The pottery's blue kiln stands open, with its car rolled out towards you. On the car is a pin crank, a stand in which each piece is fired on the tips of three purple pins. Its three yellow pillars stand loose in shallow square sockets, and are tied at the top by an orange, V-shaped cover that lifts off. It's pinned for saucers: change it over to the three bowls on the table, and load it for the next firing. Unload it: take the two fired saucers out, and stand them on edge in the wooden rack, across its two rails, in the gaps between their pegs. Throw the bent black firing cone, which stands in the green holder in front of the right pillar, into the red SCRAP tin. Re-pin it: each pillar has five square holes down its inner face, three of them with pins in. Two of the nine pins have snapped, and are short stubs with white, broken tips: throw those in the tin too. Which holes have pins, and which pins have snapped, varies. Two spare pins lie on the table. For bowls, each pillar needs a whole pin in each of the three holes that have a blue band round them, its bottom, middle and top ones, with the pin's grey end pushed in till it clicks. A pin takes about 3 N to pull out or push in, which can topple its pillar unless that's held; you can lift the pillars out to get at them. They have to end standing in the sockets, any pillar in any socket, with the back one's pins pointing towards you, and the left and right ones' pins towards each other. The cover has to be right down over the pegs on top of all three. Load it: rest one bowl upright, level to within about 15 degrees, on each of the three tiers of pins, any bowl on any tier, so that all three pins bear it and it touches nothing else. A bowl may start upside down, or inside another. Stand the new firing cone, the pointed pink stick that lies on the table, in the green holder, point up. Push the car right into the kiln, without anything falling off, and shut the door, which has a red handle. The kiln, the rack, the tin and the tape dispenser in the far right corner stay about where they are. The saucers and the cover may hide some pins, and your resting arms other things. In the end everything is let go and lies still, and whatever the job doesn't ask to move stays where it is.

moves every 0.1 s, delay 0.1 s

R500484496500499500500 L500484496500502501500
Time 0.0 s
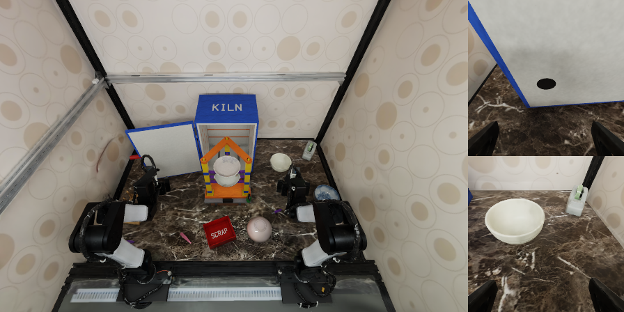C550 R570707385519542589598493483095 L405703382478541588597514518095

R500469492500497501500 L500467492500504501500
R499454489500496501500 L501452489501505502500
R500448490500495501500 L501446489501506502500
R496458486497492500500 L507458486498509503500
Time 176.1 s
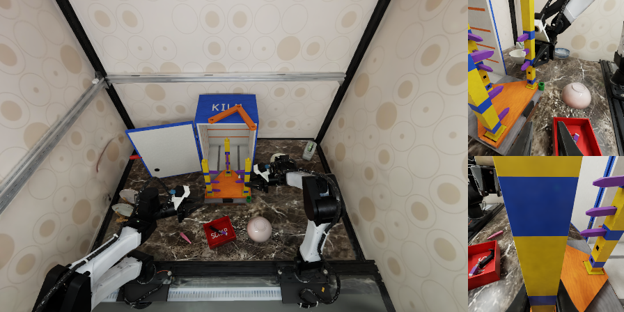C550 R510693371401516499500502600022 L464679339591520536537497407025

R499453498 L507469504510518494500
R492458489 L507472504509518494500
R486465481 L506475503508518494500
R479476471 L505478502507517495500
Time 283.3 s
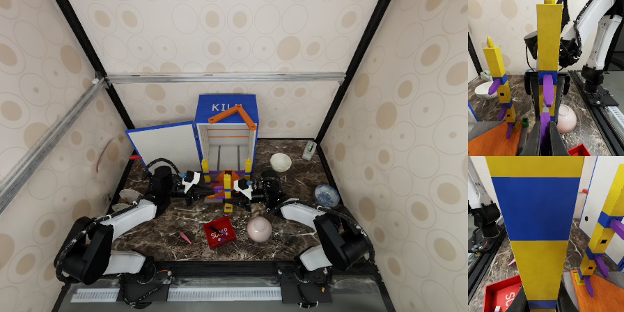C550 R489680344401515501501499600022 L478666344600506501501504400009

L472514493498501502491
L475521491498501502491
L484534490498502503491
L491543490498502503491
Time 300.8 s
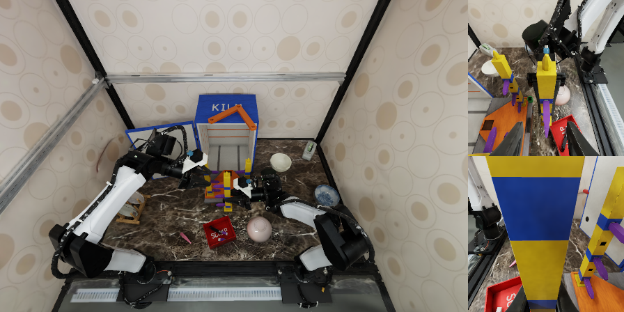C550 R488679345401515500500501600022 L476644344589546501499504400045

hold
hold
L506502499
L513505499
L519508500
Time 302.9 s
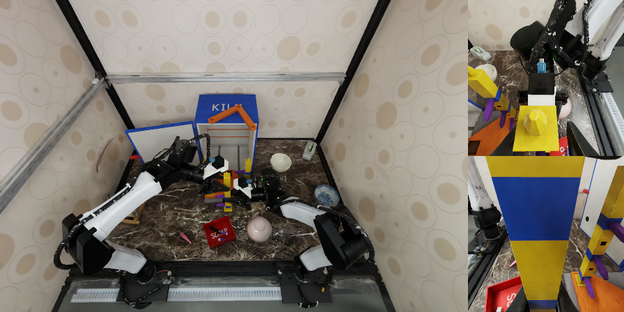C550 R488679345401515500500501600022 L492650343589546500499503400045

L501506503
L501506503
L501506503
L501506503
L501506503
L501506503
L501506503
L501506503
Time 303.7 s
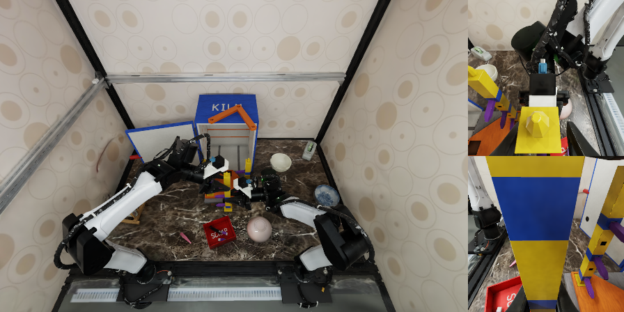C550 R488679345401515500500501600022 L492650343589546501499503400045

L501505502
L501503502
hold
hold
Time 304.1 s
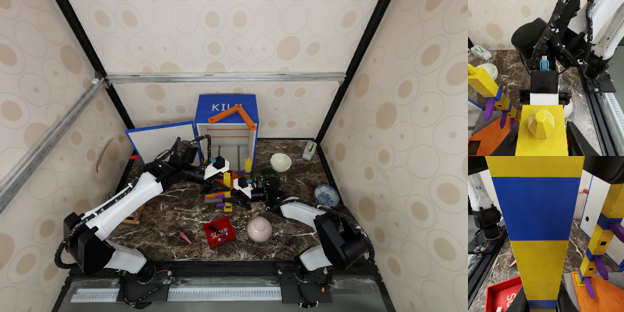C550 R488679345401515500500501600022 L492652343589546501499504400045

hold
L500501500500500500460
L500501500500500500460
L500501500500500500475
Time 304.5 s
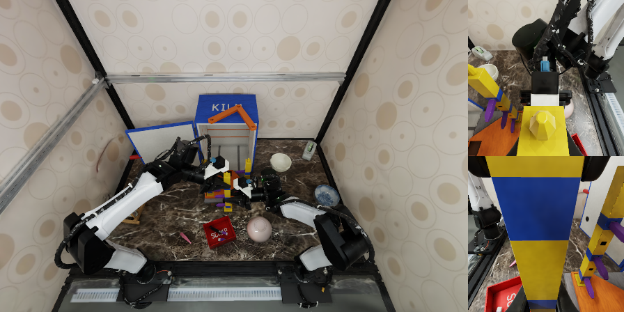C550 R488679345401515500500501600022 L493652344589545502500504400023

L500501499500500500479
L500501499500500500479
L500500499500500500479
L500500499
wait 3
R500499501500500500529
R500499501500500500529
R500500500500500499523
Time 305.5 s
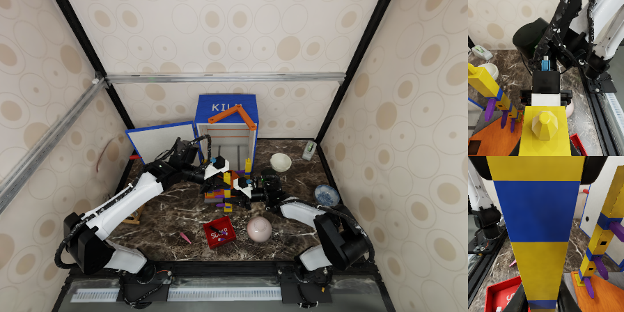C550 R488679345401515500500501600037 L492652344589546502500503400022

L500495500
L500494500
L500494500
L500494500
L500494500
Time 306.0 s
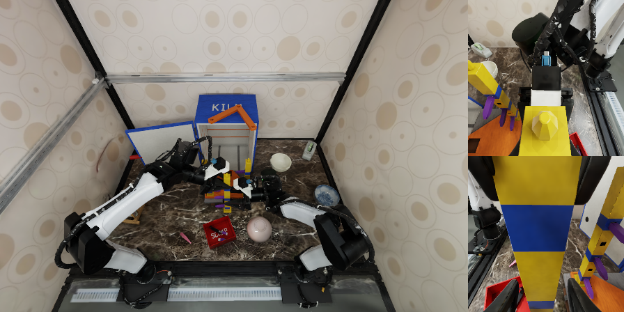C550 R488679345401515500500501600049 L492653344588547502500503400022

L500494500
R500498501 L500494500
R500498501 L500494500
R500498501 L500495500
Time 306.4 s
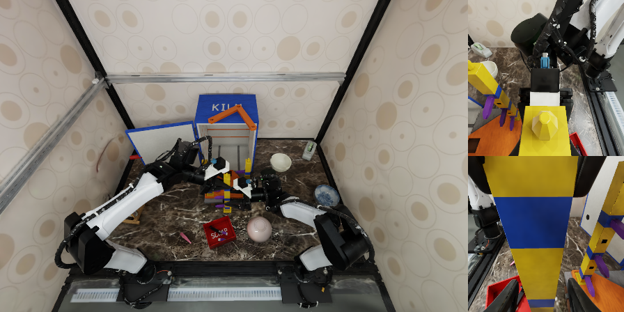C550 R488679345401516500500502600049 L492653344588547502500503400022

R500498500 L501495500
R500498500 L501496499
R500498500 L501496499
R500498500 L500496500
R500497500 L500496500
R500498500 L500496499
R500498500 L501496499
R500498500 L501496499
R500498500 L500496499
R500498500 L500496500
R500498500 L500496500
R500498500 L500496499
R500498500 L501496499
L501496499
L500496499
L500496500
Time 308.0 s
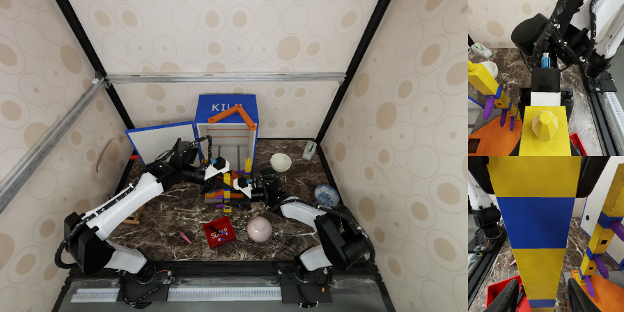C550 R488679345401516500500502600049 L492653344588547502500503400022

L500496500
L500496499
L501496499
R515499499500507500500 L501496499
R529498497500513500500 L500496499
R527500496499512500500 L500496500
R532508499496514498494 L500496500
R535518503492515496494 L500496500
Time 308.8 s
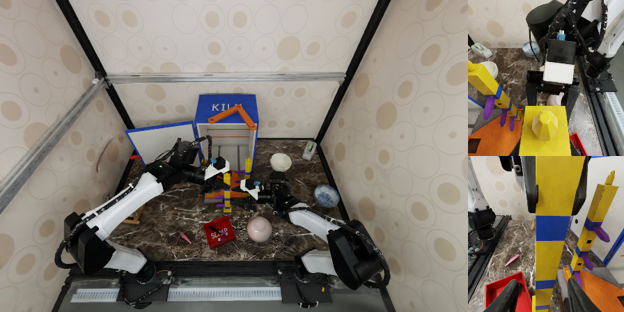C550 R495674344401513510509495599048 L492653344588547502500503400022

R536523502490515496500 L501496499
R537525503491514495489 L501497500500498499490
R537528504490513494489 L501497501500495499490
R540531505490514493494 L500497503501493499490
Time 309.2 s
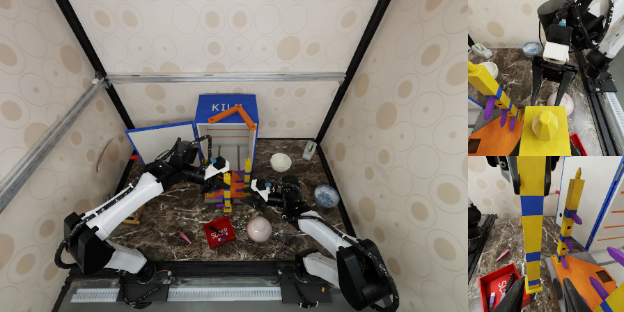C550 R505675346404515523523495597039 L492653344589546502500503400022

R538534508490511493495 L500498505502489499490
R535537511490508492495 L499499506502486499490
R531537512490505493500 L498499507502484499490
R525534515491501494500 L498498510502482499490
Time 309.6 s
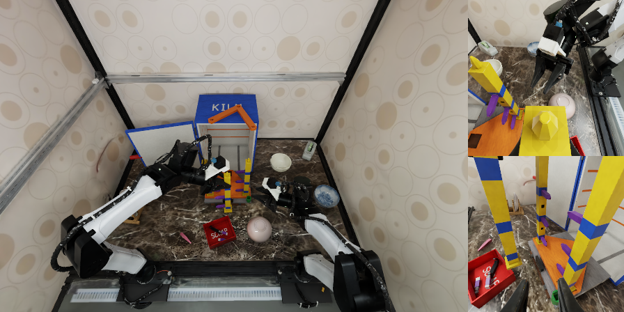C550 R518680352410521539539497592029 L493652344588546507507502400022

R520527520494498495500 L498497512502480499490
R518525523496497495500 L498497513502479499490
R512526525496496496500 L498497514502477499490
R508526526496496496500 L497497515502476499490
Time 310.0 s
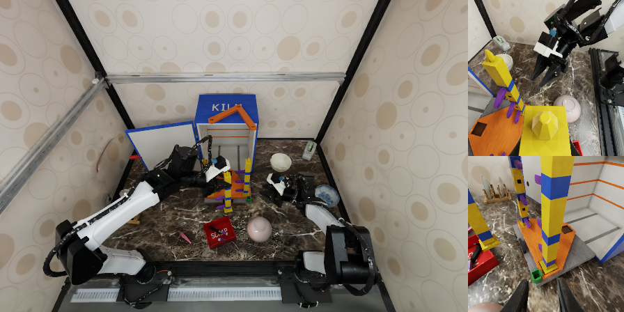C550 R528690362415532542544500590029 L493653345586547521523501403022

R503524524496495497500 L496497515503477498490
R496523525496496498500 L495496517503477498490
R490523527496496498500 L494495517503476498490
R487523527496497498500 L495494517503477498490
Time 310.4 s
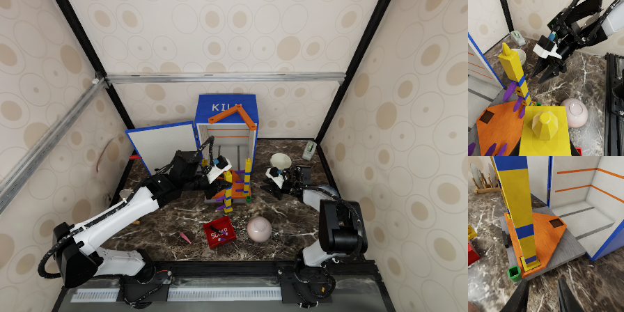C550 R529696371415536539541499591029 L494653346581548534538501407022

R482523530497497498500 L494494516504477497490
R479522531498498498500 L493494516504476497490
R483519524497499498500 L492494515504480497490
R486518518496500499500 L492492515504479497490
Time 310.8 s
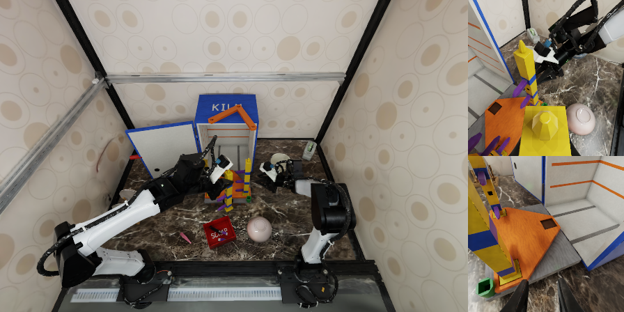C550 R525701382415538536538498592029 L494654347574549546553501415022

R489516514496500499500 L492492517504477497490
R492515509495500500500 L493492517504474497490
R494514503495500500500 L493492518504471497490
R497512498494501501500 L492492521504468497490
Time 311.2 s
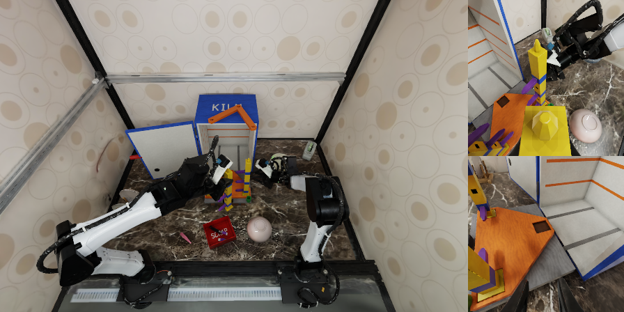C550 R521703388415540536537496593029 L494654349564550559567502426022

R497512497494500501500 L491491523504467497490
R497512496494500501500 L489490523504465497490
R497512496494500501500 L486491522504465498490
R497512496494500501500 L485492520503465498490
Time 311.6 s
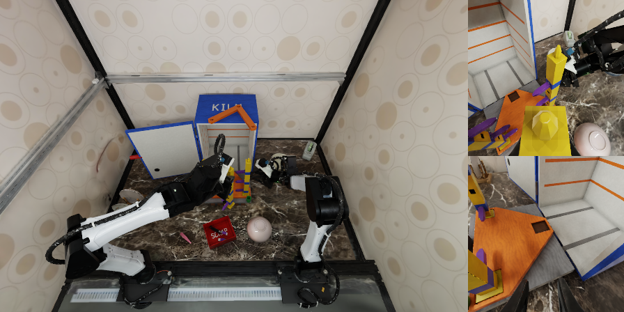C550 R521703389416540536538496592029 L496654352550550571581502441022

R497512496494500501500 L483494519503464499490
R497512496495500501500 L482495519503465499490
R497512496495500501500 L481496518504465500490
R498511496495500501500 L480497521504468501490
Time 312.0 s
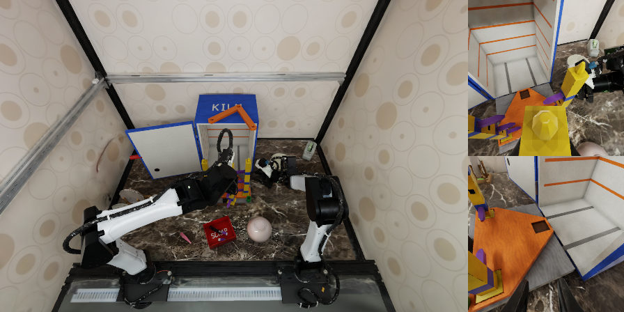C550 R521703389416540536538497592029 L497653356530550581594501465022

R498510496495500500500 L480497524504471502490
R498510495496500500500 L481496530505477502490
R498510495496499500500 L481496535505481503490
R498510495496499500500 L480496540505485503490
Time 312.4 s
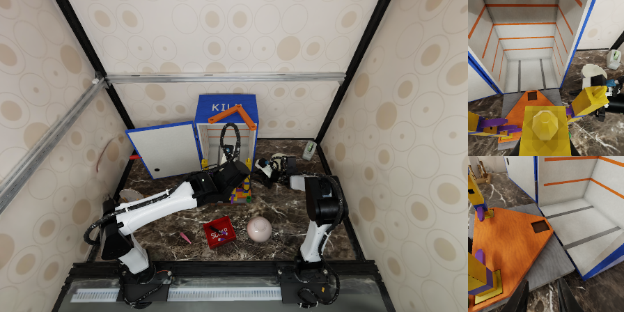C550 R521704389416540536538497592029 L498653361512550585599499486022

R498510495496499500500 L482495542505488503490
R498510495495499501500 L486495541505492503490
R498510495495499501500 L491494541505495503490
R498510495495499501500 L496494541505497503490
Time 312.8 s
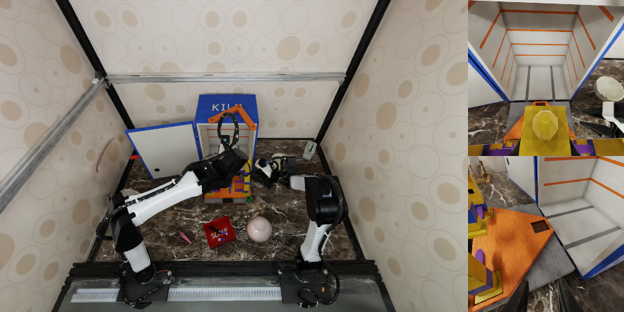C550 R521704389416540536538497592029 L495653374503550586600500497022

R498509495496499500500 L497494542505498502490
R498508495496499500500 L498494543504498502490
R498507496496499501500 L497495542504498502490
R498506496496500501500 L498495530504498502490
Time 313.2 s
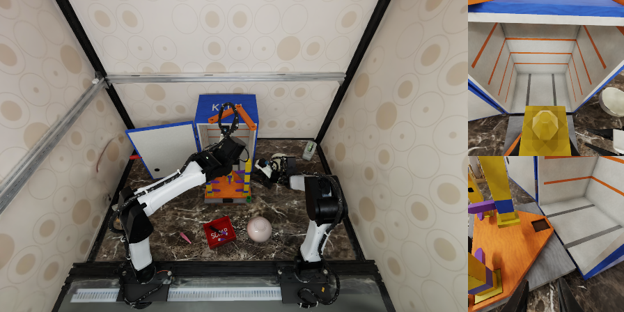C550 R521705389416540536538498592029 L494653388502549587600500498022

R498506496497499501500 L497499525503498503490
R498506496497499501500 L497501523502498504490
R498506496497499500500 L497500520503498503490
R498506496497499500500 L495507515501498504490
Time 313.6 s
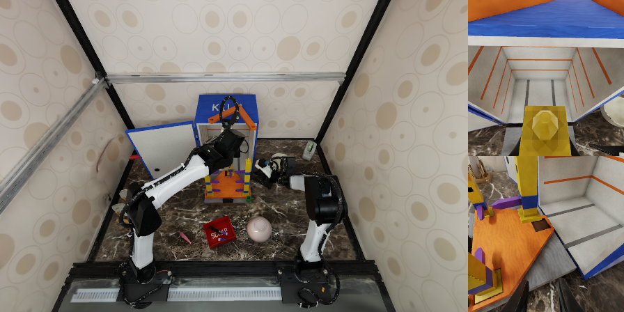C550 R521705389416540536538498592029 L495653395503549587600500497022

R498505496 L494511510500497505490
R498505496497499501500 L495512508500497505490
R498505496497499501500 L495510507501497505490
R498505496 L494508506501497504490
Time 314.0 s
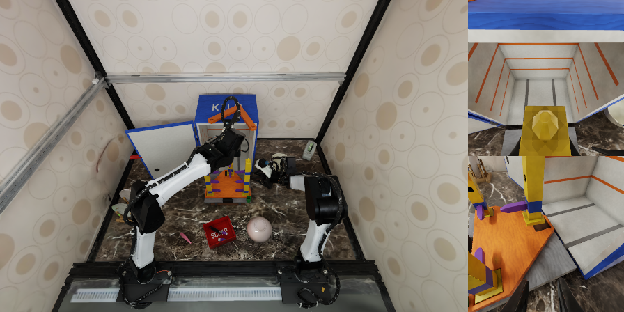C550 R521705389416540536538499592029 L496656397502551586600502496022

R498505496 L493507506501496504490
R498505496 L493510506501496505490
R498505496 L493512506500496505490
R498503496 L493513506500496505490
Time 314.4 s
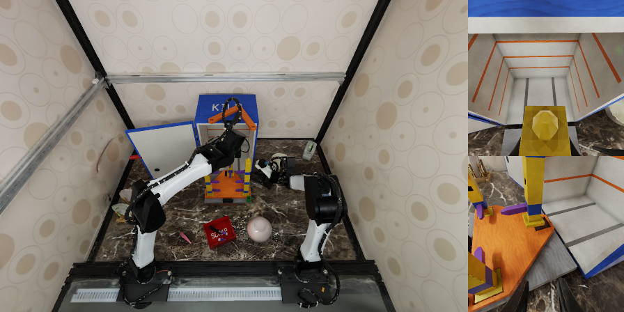C550 R521705388416541535538499592029 L496658398502552586600503496022

R498502497 L492510505501496505490
R498501497 L491507505501496504490
R498501497 L491506505501496504490
R498501497 L491506505501496504490
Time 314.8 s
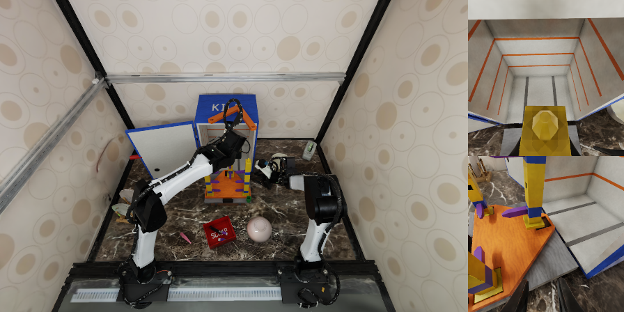C550 R521706388416541535538500592029 L496659398502552585600504495022

R499501497 L491505505501496504490
R499501497 L491505504501496504490
R499501497 L491505504502496504490
R499501497 L491505504502496504490
R499501497 L491506504501496504490
R499501497 L491505504502496504490
R499501497 L491505504502496504490
R499501498 L491505504502496504490
R500501498 L491505504501496504490
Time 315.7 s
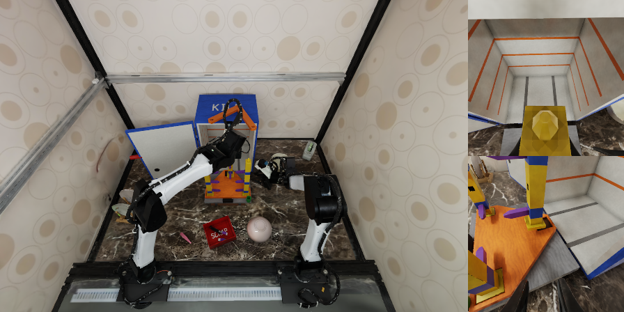C550 R521706388415540535538500593029 L496659398502553585600503495022

R500501498 L491505504502496504490
R500502498 L491505504502496504490
L492505504502496504490
L492504504502496504490
L492502504502496504490
L492502504502496504490
L492502504502496504490
L492503504502496504490
L492502504502496503490
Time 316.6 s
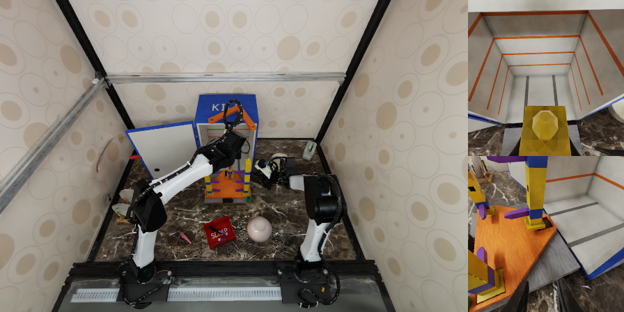C550 R521706388415540534538500593029 L496660398502553585600504495022

L493503504502496503490
L493502504502496503490
L493503504502496503490
L494502504501497503490
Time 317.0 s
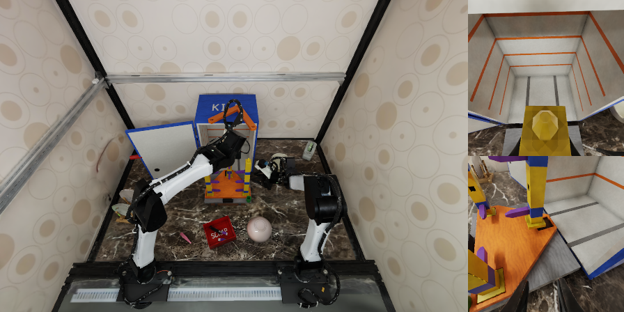C550 R521706388415540534538501593029 L496660398501552585600505496022

L494502503501497502490
L494502503501497502490
L494501503502497502490
L493502504502496503490
L492503504503496504490
L491505505504495505490
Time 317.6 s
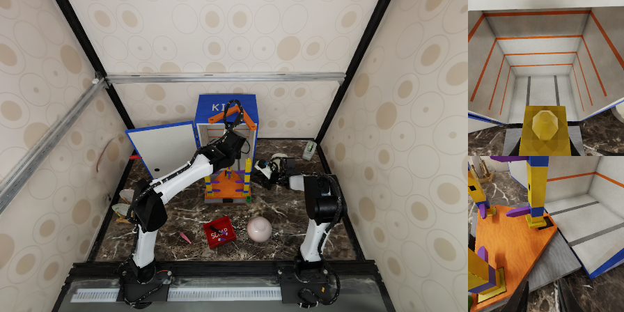C550 R521706387415540534538501593029 L496660398500553585600505496022

L490506505504494505490
L491505504503495505490
L493502504503496504490
L494502503503496503490
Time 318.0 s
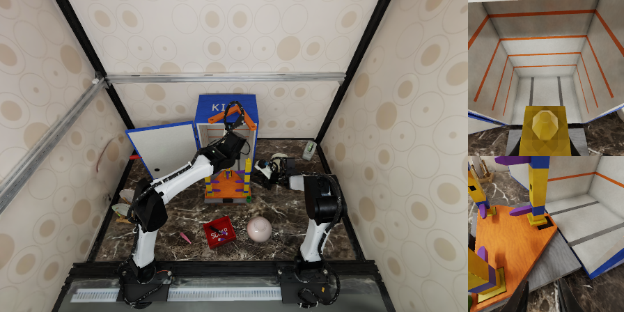C550 R521706387415540534538501593029 L494661399497551586600508498022

L495503503502497503490
L495503502502497503490
L495503502502497503490
L495503502502497503490
L495504502502497503490
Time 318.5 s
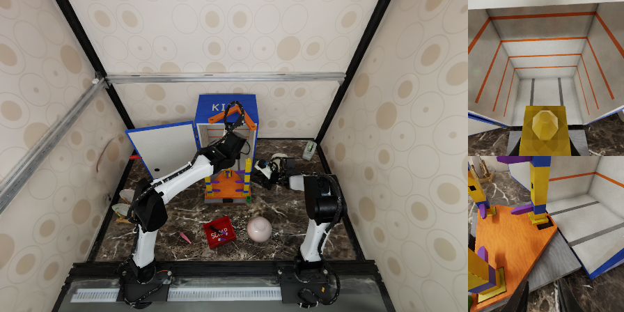C550 R521706387415540534538501593029 L494661399497550586600508499022

L495504502501497503490
L495504502501497502490
L495503501501497502490
L495503501501497502490
L495503501501497502490
L495503501501497502490
L495503501501497502490
L495503501501497502490
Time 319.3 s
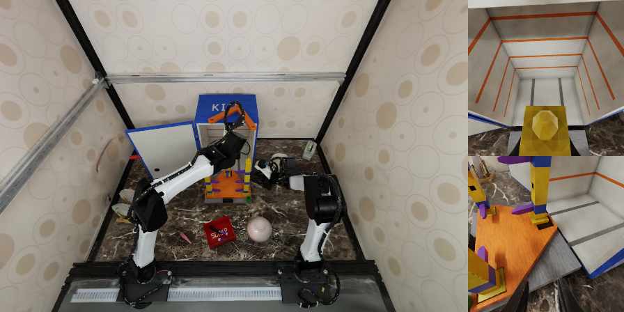C550 R521706387415540534538501593029 L494661399496550587600509499022

L496503501501498502490
L498502501
hold
hold
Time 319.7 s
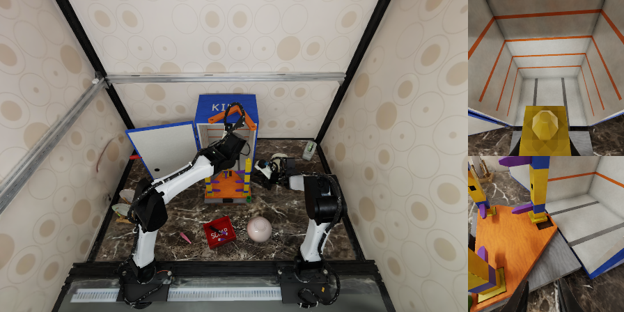C550 R521706387415540534538501593029 L493662399494550587599510501022

hold
hold
hold
hold
L502501499
